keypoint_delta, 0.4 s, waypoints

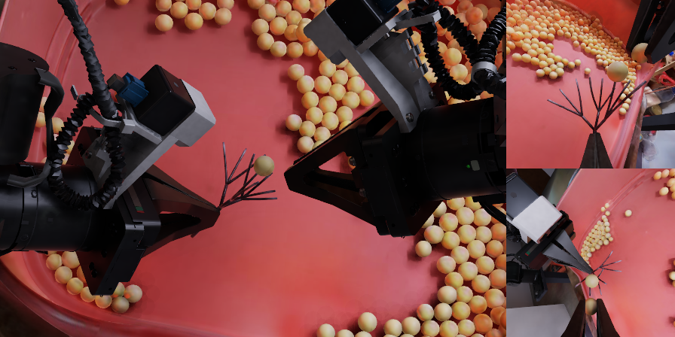R 27 647 202, -82 57 5, 48 63 61, 11. L -47 702 188, 82 56 10, 38 -40 -84, 0. Camera 792, -1 95 30, 100 1 0

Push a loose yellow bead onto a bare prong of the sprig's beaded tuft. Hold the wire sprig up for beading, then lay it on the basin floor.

R497506496504507504494494490 L500500500500501500500501500
